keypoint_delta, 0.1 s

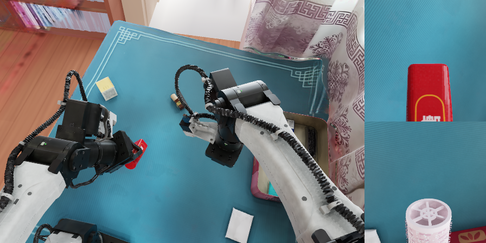R 101 580 181, 1 100 -3, 47 2 88, 24. L -122 591 184, 46 85 26, 80 -52 29, 28. Camera 699, 0 91 42, 100 0 0

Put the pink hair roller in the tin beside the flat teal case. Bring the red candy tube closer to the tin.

R535500496496501523499499494 L544502499484489540498479557
